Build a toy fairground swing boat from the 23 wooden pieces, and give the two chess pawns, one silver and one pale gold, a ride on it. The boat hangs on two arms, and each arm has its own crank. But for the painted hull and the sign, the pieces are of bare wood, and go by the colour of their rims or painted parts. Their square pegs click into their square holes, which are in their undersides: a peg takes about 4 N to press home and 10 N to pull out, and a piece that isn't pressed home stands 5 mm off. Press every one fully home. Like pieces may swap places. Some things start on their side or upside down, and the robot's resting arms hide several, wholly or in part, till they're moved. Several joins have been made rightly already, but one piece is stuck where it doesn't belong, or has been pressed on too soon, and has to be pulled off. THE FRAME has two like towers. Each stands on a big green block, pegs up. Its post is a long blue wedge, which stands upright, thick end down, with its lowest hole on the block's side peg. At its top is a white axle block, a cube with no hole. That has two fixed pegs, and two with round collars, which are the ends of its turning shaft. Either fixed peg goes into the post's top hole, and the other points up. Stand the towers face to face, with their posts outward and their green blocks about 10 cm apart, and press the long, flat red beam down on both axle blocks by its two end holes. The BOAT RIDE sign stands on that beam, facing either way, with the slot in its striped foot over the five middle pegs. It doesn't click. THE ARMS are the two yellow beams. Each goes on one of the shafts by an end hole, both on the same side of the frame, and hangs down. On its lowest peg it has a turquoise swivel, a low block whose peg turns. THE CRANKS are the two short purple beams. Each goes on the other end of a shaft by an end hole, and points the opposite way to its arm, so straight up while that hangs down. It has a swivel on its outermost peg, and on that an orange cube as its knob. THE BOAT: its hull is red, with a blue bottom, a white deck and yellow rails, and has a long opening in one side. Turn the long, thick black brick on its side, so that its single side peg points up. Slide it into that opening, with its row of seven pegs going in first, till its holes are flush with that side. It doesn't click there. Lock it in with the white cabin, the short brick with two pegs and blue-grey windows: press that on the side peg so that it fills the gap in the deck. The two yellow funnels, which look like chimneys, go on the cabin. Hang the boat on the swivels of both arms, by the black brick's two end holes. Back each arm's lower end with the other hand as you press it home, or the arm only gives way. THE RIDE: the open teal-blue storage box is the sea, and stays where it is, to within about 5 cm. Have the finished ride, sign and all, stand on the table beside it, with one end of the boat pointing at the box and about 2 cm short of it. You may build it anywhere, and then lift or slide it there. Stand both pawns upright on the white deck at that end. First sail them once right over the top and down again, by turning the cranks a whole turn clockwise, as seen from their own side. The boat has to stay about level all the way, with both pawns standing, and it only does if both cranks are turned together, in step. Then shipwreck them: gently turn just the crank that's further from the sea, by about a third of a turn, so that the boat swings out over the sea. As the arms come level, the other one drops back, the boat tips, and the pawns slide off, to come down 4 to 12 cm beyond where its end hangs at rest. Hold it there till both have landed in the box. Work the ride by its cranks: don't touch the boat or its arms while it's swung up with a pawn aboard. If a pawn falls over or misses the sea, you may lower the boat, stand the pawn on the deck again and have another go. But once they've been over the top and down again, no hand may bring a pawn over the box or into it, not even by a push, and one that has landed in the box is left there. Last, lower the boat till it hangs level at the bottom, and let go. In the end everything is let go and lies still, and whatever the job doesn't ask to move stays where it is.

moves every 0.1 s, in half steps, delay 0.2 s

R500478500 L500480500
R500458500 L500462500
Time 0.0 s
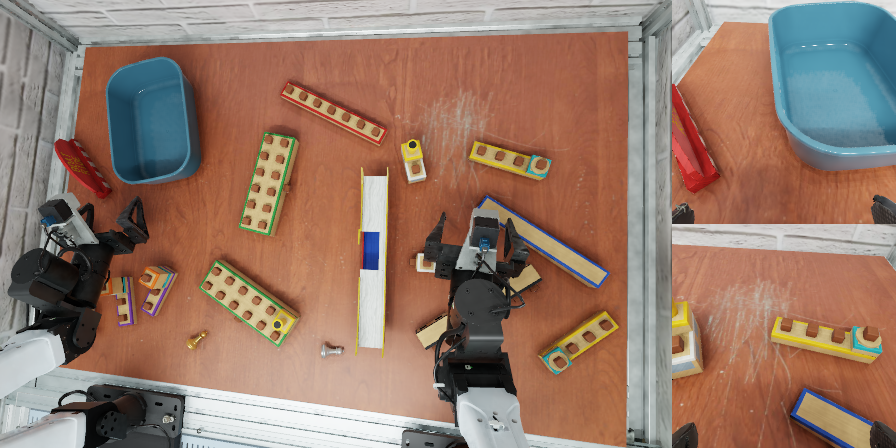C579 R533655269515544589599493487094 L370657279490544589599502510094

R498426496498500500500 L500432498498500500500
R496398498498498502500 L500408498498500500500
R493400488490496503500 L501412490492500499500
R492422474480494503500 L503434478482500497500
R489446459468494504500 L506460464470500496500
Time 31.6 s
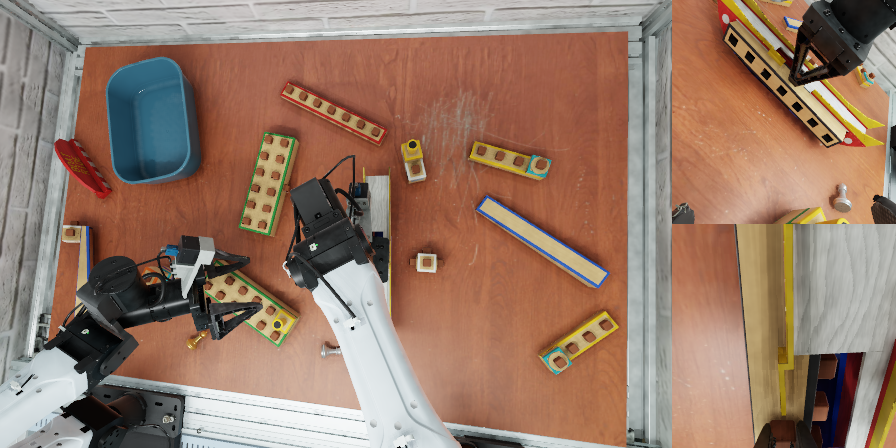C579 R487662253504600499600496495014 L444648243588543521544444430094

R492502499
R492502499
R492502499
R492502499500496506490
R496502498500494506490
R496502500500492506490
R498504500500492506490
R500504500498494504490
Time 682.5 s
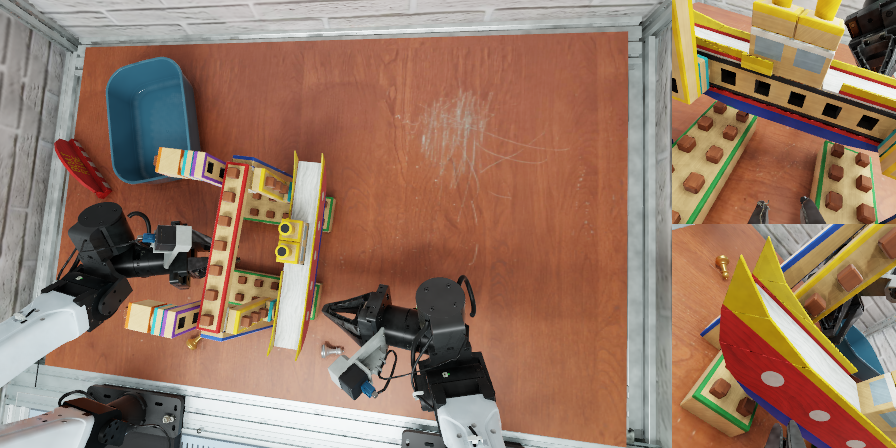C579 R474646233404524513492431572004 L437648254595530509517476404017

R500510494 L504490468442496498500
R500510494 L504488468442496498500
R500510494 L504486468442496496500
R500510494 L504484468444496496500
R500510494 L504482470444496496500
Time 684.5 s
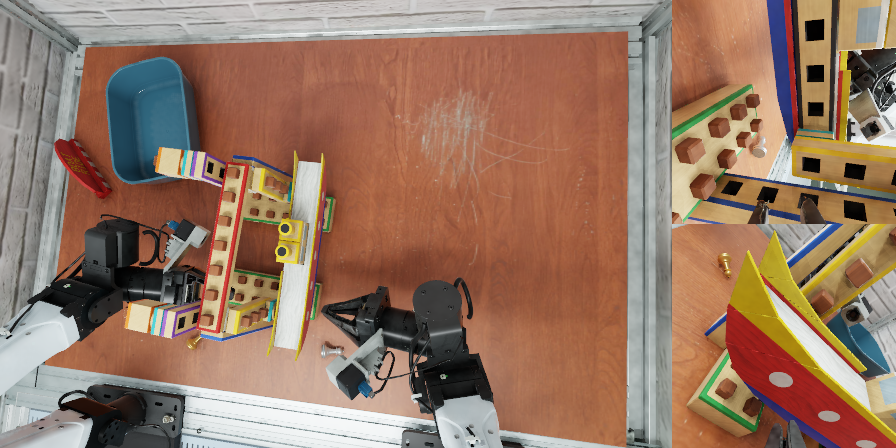C579 R474648232404526514493432573004 L435649238595530489529405490017

L505484492492502495500
L506484496494502494500
L506484496498504494500
L506484494498504494500
L506484496499504492500
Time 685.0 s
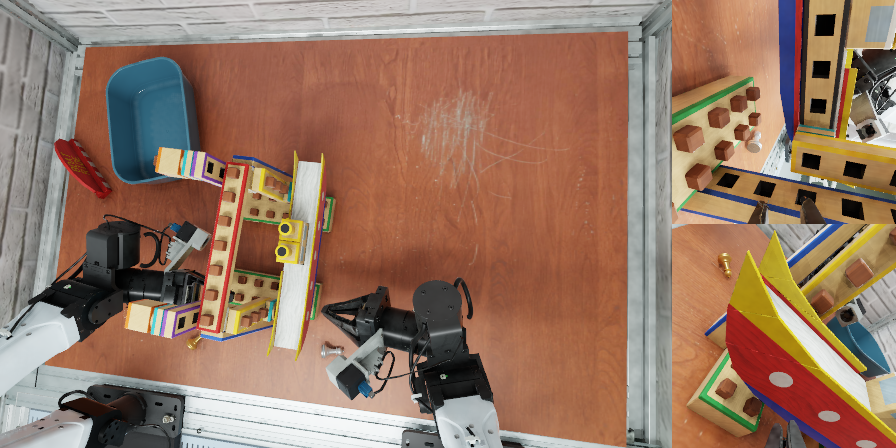C579 R474648232404526514493432573004 L435649237595529488529404497017

L506484498499504492500
L506484498502504494500
L506484498502504494500
L506484498502504494500
L506484498502504494500
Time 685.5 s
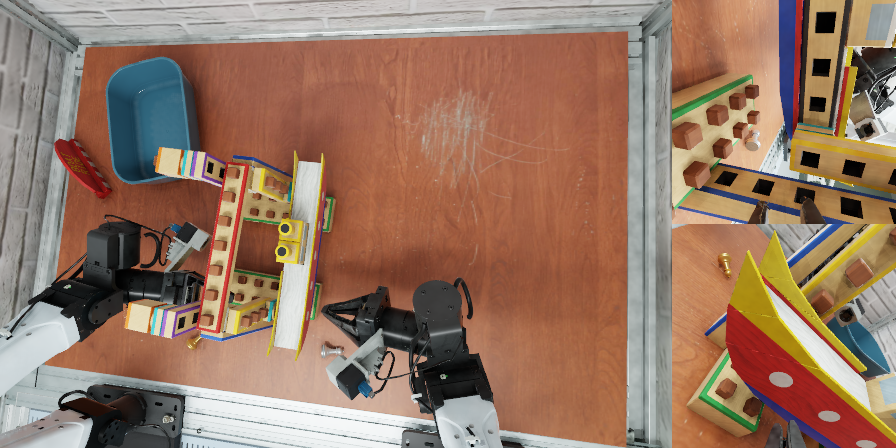C579 R474648232404526514493432573004 L435649236595529487529404498017

L506484498502504494500
L506484498502504494500
L506484500502504494500
L506484500502504494500
L506486500504502494500
L506486502504502494500
L504486502504502494500
L504488500502502496500
L504488498
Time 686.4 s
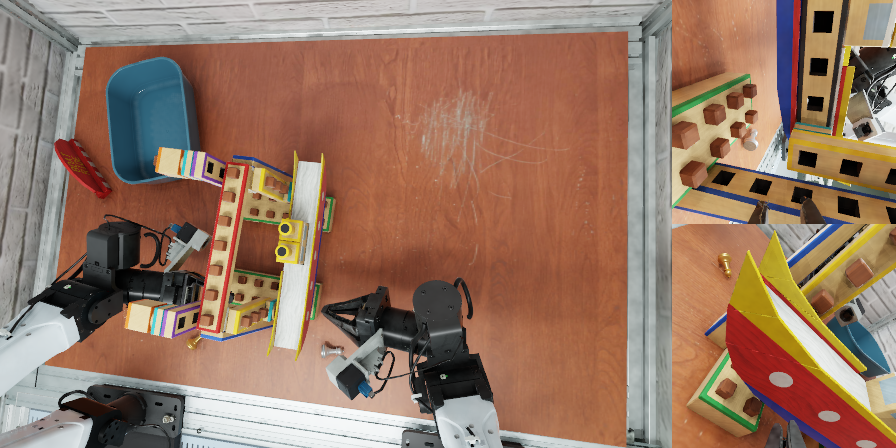C579 R474648232404526514493432573004 L435648236595528487528404499017

L504490498
L504490498
L504490498
L504490498
L504490498
L504490498
L504490498
L504492498
L502494500
L502496500
L502496500
L508496499502504498500
L514494497504504498500
L520494497504506498500
L524494498504504498500
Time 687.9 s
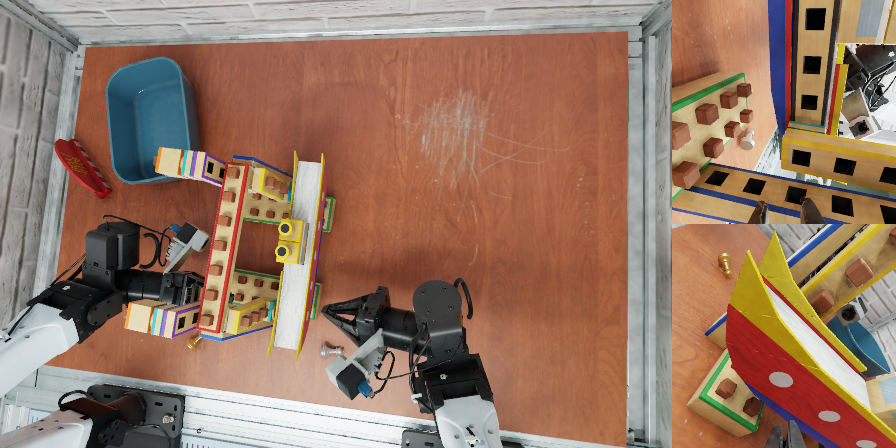C579 R474648232404526514493432573004 L435647236595527486527404498017

L522496501
L520498503
L518498503
L518500505
R494498498 L518500505
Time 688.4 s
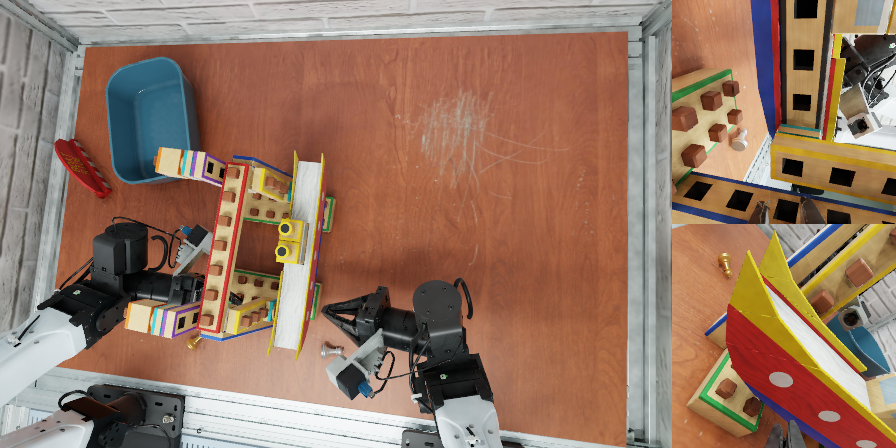C579 R474648232404526514493432573004 L439646234595526483526403497017

R488498499 L519502509504498502500
R478498501 L521502509506496502500
R474496506 L521504509506496502500
R476498508 L517506509504496504500
R483496511 L513506511504494504500
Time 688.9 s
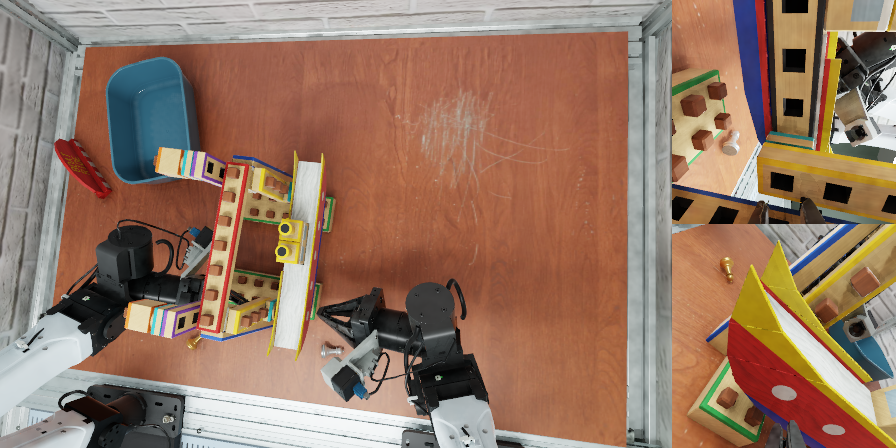C579 R471648231404526512491433573004 L443646233595525482525403497017

R487490511504502502500 L512502507504498502500
R487486509506500502500 L512500503506500500500
R484482507508496503500 L514498499508502497500
R480478507510494503500 L516494495508506497500
R478472507512494505500 L517492491508508495500
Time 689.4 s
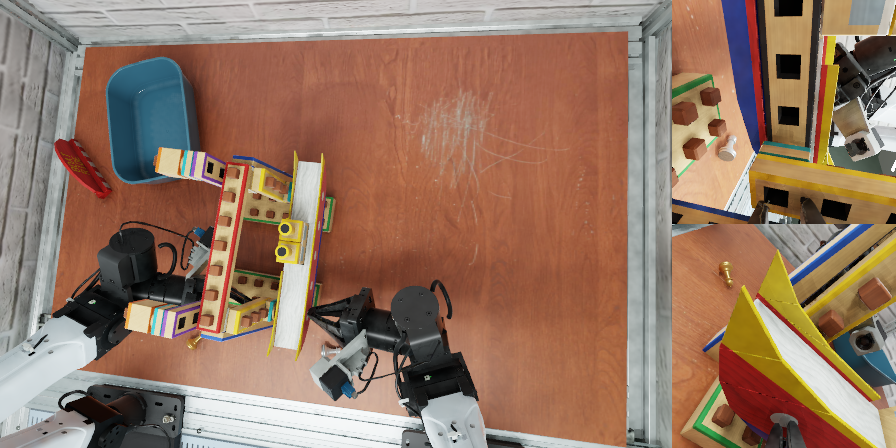C579 R468648231404526512491433574004 L445645233595525482525403497017

R472468506512492507500 L521488487508510493500
R474466506512490507500 L523488484510512493500
R474464508513490509500 L523486484509512491500
R476466508515492509500 L523486484510512493500
R476466508515492509500 L523486484510512493500
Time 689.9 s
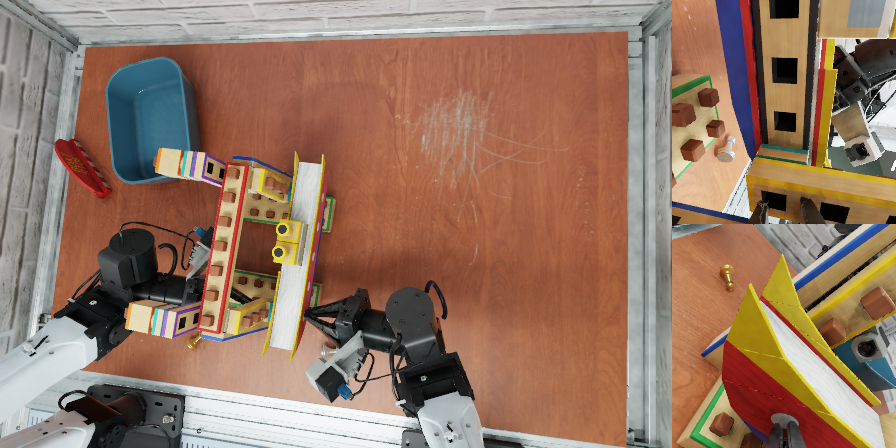C579 R466648230404526511490432573004 L446645233595525482524403496017

R476464508514492507500 L523486484510512493500
R476464508514492507500 L523486484510512493500
R487474509510496505500 L517492491508508495500
R497480512508498503500 L512498497506504498500
R497482512508498503500 L510498497506504498500
R503488512504500502500 L506502502506500500500
R509492513504502500500 L502506504504498502500
R513496513502504498500 L501508508504496504500
R513498513 L499510508502496504500
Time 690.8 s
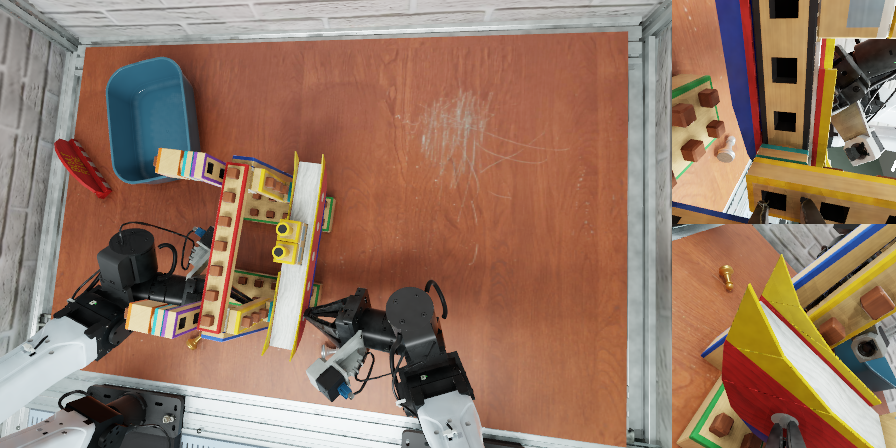C579 R466648230404525511490432573004 L445645233595525482524403496016

R517496511 L493510510502496504500
R519492511 L487510511502496504500
R519490509 L487510511504496504500
R514488505 L487508509
R512484503 L487504511506498502500
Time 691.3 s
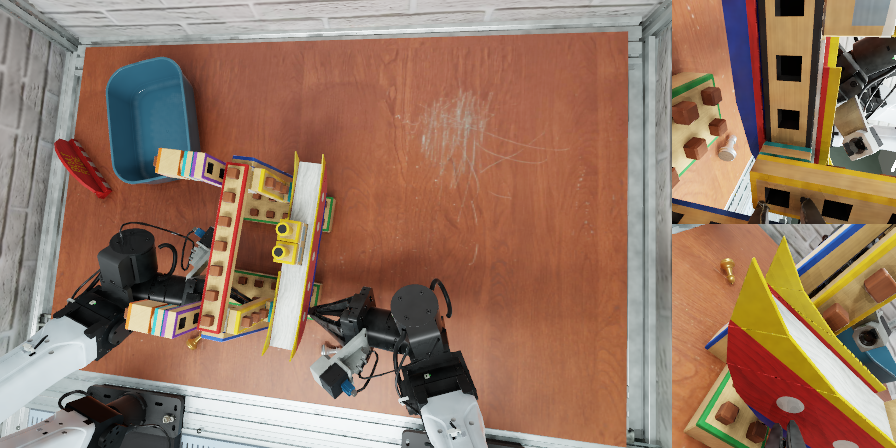C579 R468649231405527512491434575004 L445646233595525482525403497016

R510482503506498504500 L491502511506498502500
R508480503506498504500 L493500512506498500500
R504480502506498504500 L497496512506498500500
R504482502506498504500 L499494512508498499500
R504482502506498502500 L499496512506498500500
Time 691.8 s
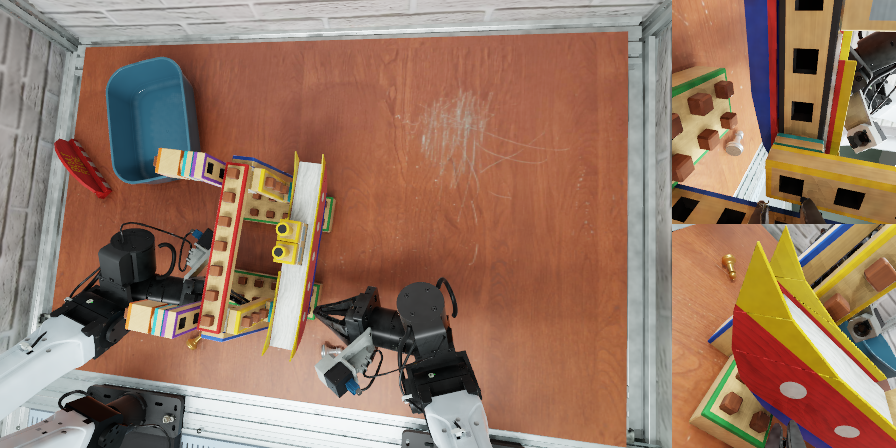C579 R470650231405528512491435575004 L443647233595527482527404498016

R504484502506498502500 L499494514508498499500
R504484502506498502500 L499496514508498499500
R504484504506498504500 L499496514508498499500
R504482504506498504500 L499496512508498499500
R504482504506498504500 L499496512508498499500
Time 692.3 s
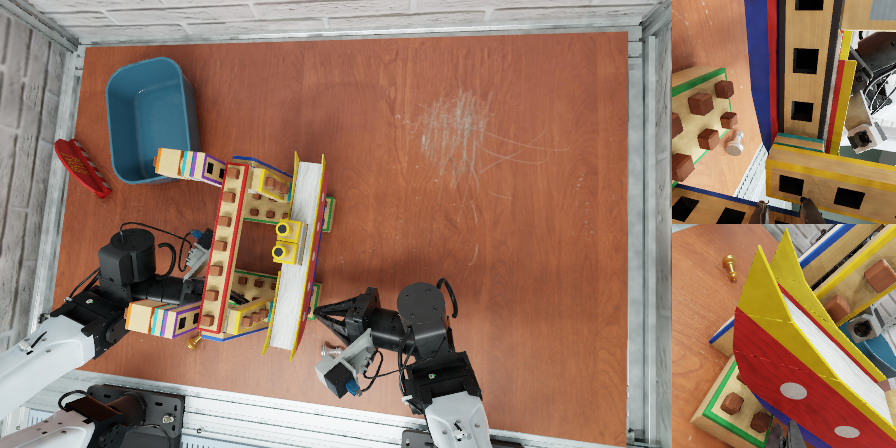C579 R470650231405528512491435575004 L443647233595527482527404498016

R504484506508500503500 L499496514508498499500
R504484506508500503500 L499496514508498499500
R504484506508498503500 L499496512508498499500
R504484504506498502500 L499496514508498499500
R504484504506500502500 L499496514508498499500
R504484504506500502500 L499496514508498499500
R504484506508500503500 L499496514508498499500
R504484506508500503500 L499496514508498499500
